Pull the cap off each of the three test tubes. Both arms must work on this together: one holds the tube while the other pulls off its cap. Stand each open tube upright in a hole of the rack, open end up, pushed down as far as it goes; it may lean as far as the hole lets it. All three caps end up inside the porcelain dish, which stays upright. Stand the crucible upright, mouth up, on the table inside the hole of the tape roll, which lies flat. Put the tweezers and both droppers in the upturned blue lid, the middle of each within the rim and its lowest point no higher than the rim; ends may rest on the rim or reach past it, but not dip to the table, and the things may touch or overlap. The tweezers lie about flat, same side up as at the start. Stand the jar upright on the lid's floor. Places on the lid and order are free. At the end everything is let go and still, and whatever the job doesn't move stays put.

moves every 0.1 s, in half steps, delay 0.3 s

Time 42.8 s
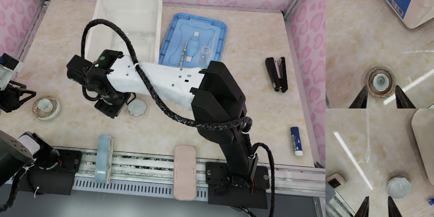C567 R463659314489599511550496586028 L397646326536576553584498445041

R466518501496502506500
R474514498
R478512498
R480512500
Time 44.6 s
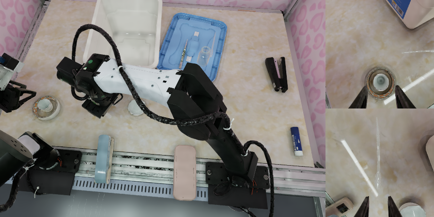C567 R452665315482598509552502585028 L397646326536576553584498445041

R502542500
R504536500
R504530500
R508530497
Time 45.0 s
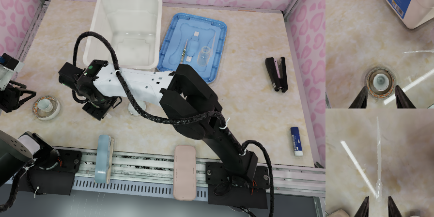C567 R450671316482598509552502585028 L397646326536576553584498445041

R508532497
R510534497
R510532497
R510526497
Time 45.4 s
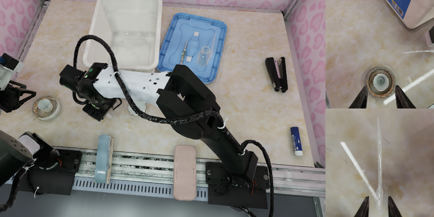C567 R449673316481598510552502585028 L397646326536576553584498445041

R512520497
R512516497
R512516497
R514516497
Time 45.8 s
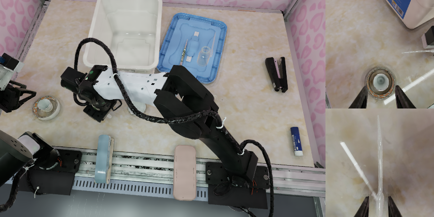C567 R449676316481598510552502585028 L397646326536576553584498445041

R512514497
R508510497
R504504500
hold
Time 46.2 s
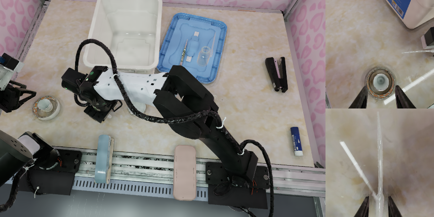C567 R450677316482598509552502585028 L397646326536576553584498445041

hold
hold
R500500502500500500472
R500500502500500500472
R500500502500500500489
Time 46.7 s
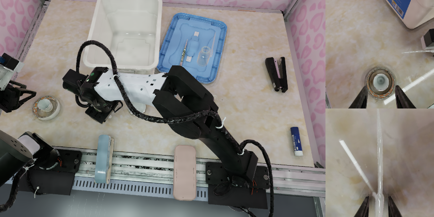C567 R450678316483598509552502586028 L397646326536576553584498445041

R500500500500500500490
R500500500500500500490
R500500500500500500490
hold
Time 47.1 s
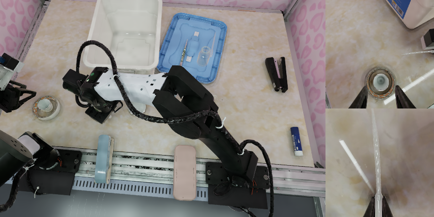C567 R450678316483598509552502585011 L397646326536576553584498445041

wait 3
R500474500
R500448500
R506408500
R510374499
R559378487502504500490
R608390473502508500490
R651410462502512502490 L526496494498500498483
R660428463502516504490 L551492490498498496483
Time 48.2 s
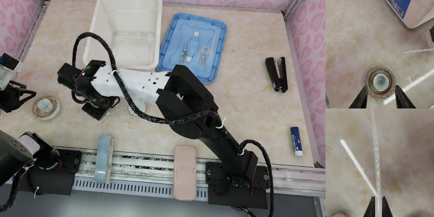C567 R450670316484598508552501585011 L397646326536576553584498445041

R652446470505518508490 L597486480493494492491
R642456475505518510490 L626486468489488487500
R640460475507516510490 L644488463485482483500
R640460475507516510490 L638490463480472479500
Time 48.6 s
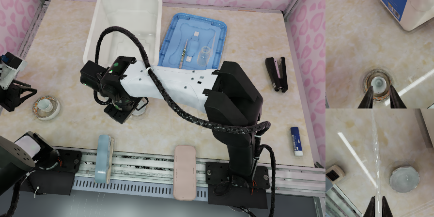C567 R475660309488599507556501583011 L402644326537576554582500443025

R643460483507518510490 L627492476478460480500
R650464490505522508490 L620488493478448482500
R654470516502528504490 L631478504487442483500
R653474534500532500490 L645466513494436480500
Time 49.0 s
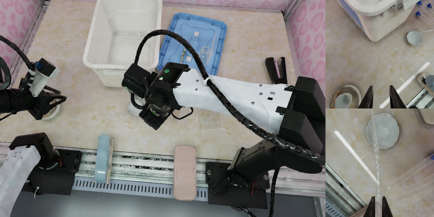C567 R499656304486599510564501577011 L429640317547575546574494433025

R634478568498536496490 L660462526498432478500
R615482587498538496490 L673452537504430472500
R581484612498538498490 L672460545505430467500
R555476634502538502490 L666470545501436464500
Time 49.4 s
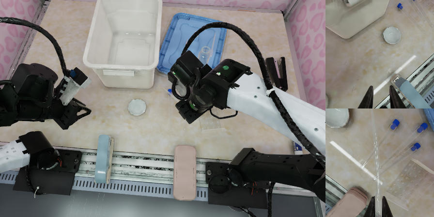C567 R520652308485598516578502563011 L445643309546582533573486434025

R536472652504540502490 L663488537497448466500
R527472660508542503490 L667504531492458469500
R527472662508548503490 L663526529486464475500
R531472662508552501490 L661540528482468477500
